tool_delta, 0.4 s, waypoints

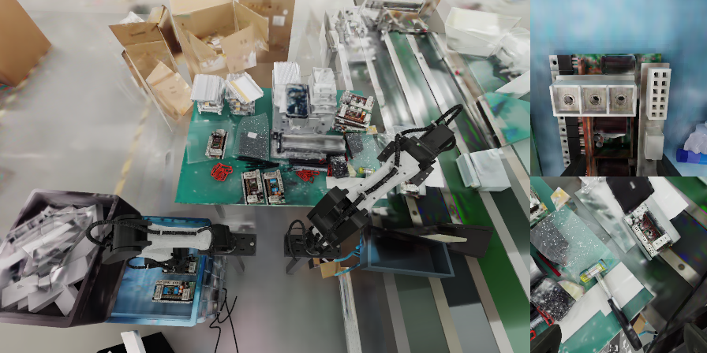R 453 665 391, 38 83 40, 72 0 -69, 94. L -338 1097 150, -19 98 1, 4 -1 100, 52. Camera 905, 2 89 46, 100 -2 0

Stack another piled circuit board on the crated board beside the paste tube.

R500500500500500500501 L502499498501500500516
